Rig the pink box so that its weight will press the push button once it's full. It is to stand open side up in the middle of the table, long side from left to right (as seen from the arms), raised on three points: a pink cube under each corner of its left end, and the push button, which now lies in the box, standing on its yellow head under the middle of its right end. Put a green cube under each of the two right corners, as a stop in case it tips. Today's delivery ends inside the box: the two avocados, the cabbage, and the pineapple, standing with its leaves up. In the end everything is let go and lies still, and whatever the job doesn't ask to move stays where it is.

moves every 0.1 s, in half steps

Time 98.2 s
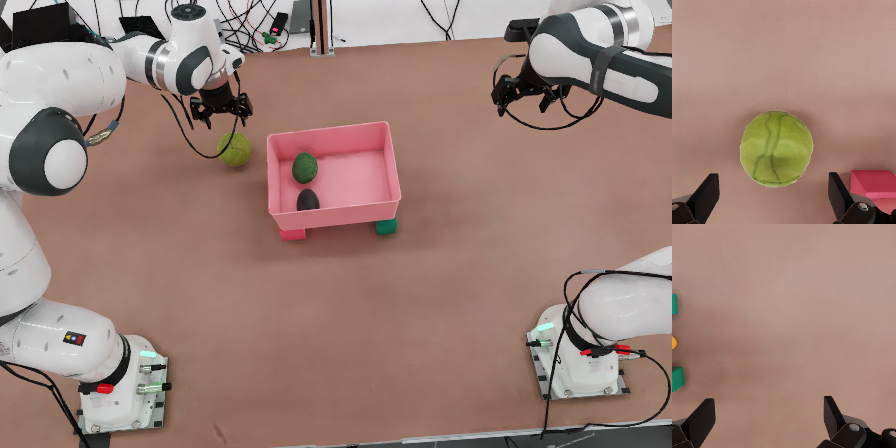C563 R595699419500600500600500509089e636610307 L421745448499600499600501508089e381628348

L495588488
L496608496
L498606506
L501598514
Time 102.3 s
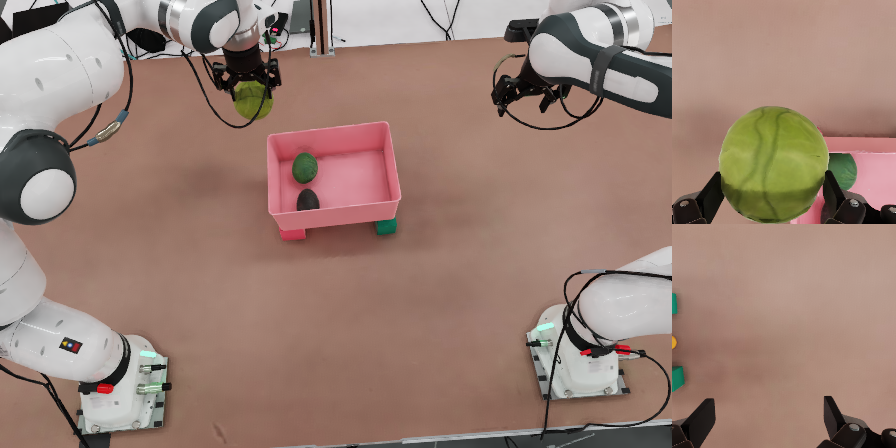C563 R595699419500600500600500508089e636610307 L446707440498600503600502508081e385621337

L673492427492500495490
L671508433494500496490
L670520437494500498490
L660544442
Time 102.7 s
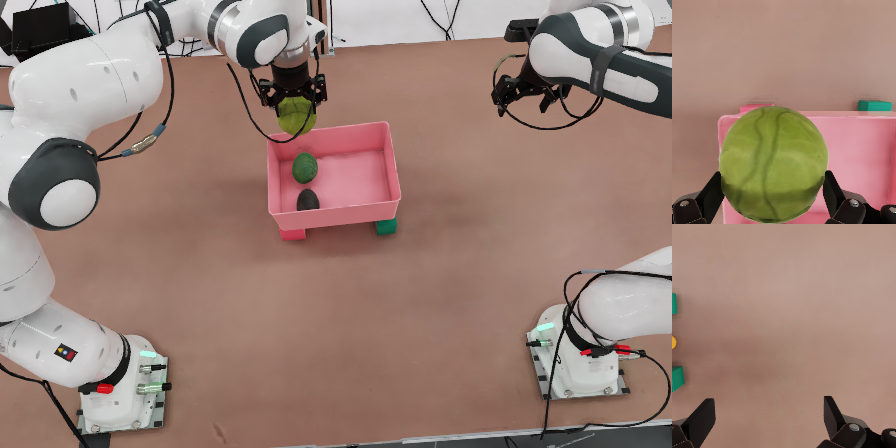C563 R595699419500600500600500508089e636610307 L472709429500600501600500508081e393625339

L650562446
L621588460
L596604472
L561606486
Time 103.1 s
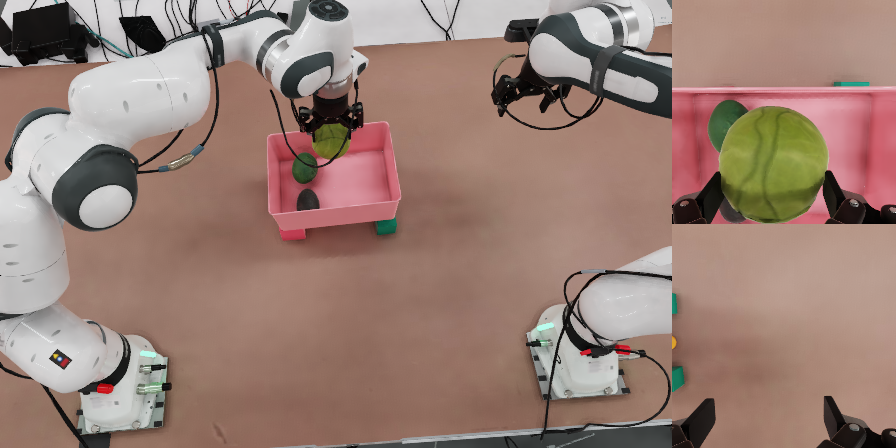C563 R595699419500600500600500508089e636610307 L493725421499600500600501508081e404633344

L534600494
L516576499
L504556500
L500536496
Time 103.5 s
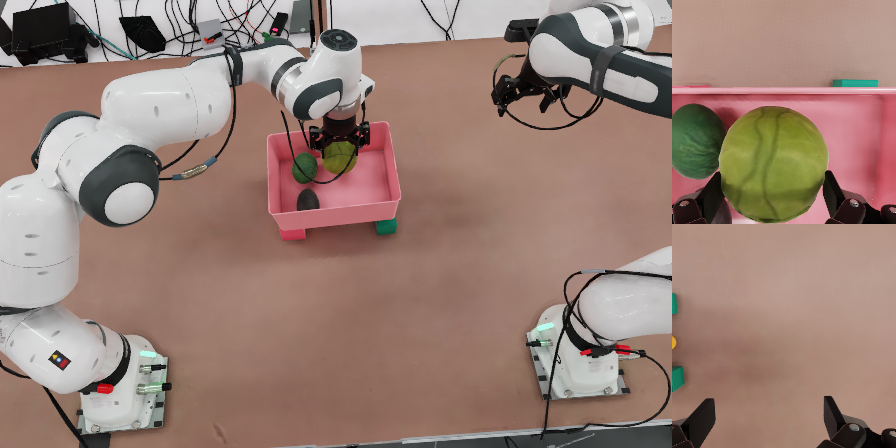C563 R595699419500600500600500508089e636610307 L496740421499600499600501508081e408639348

L496522494
L497512492
L495506492
L495500490
